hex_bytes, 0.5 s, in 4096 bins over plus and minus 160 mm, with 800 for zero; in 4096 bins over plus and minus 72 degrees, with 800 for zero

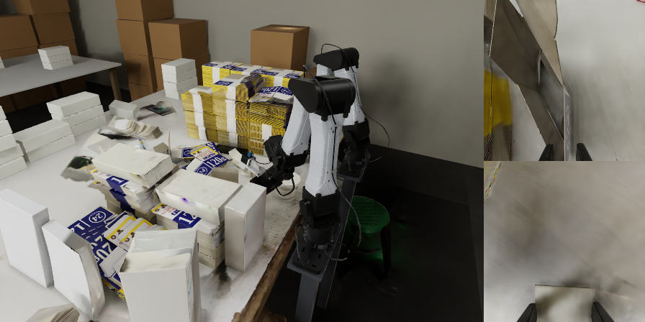R 290 701 1198, -1 96 27, 100 1 0, 44. L 35 620 823, -53 79 32, 63 12 77, 19. Camera 715, 0 51 86, 100 0 0

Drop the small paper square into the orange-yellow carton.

8177F67D08008008008DB7EC8087A07FE7F9804C9B
